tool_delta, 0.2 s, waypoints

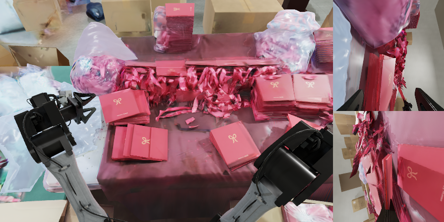R 507 642 435, 57 44 70, -27 90 -34, 2. L -302 668 622, 69 19 70, 19 -98 9, 74. Camera 749, 0 76 65, 100 0 0

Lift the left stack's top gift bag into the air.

R502506500499502502498 L500501501501501501501
